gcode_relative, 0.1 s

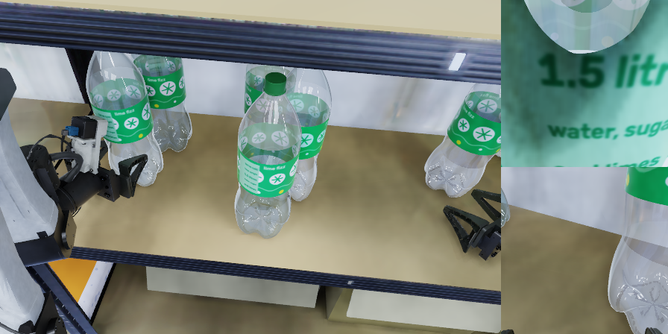R 342 -341 60, 82 56 -10, 57 -82 1, 76. L 372 292 80, 93 -35 -13, -36 -93 1, 85. Camera -93 26 549, 70 4 -72, 9 -100 3

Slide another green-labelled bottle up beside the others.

T1 G91 G1 X4.1 Y-6.5 Z0.9 A0.0 B-0.5 C-0.7 S77.6
T2 G91 G1 X-1.4 Y-5.1 Z-0.1 A-0.1 B0.0 C-1.5 S78.2
